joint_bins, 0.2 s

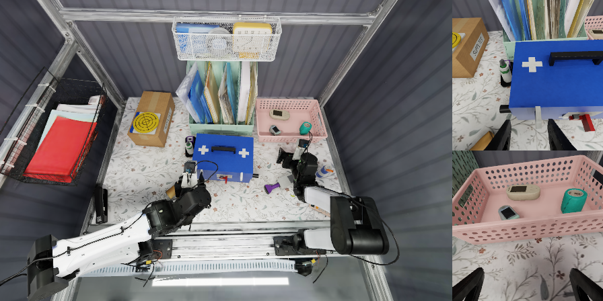R joints -2 88 24 37 1 7, 388 -318 81, 90 -5 -44, -11 -99 -10, 92. L joints -64 65 44 -23 -49 -34, 243 99 189, 88 -9 -47, -11 -99 -2, 41. Camera 1 1 850, 46 -2 -89, -3 -100 1

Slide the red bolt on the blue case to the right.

128 128 128 128 128 128 254 113 147 139 116 122 105 110
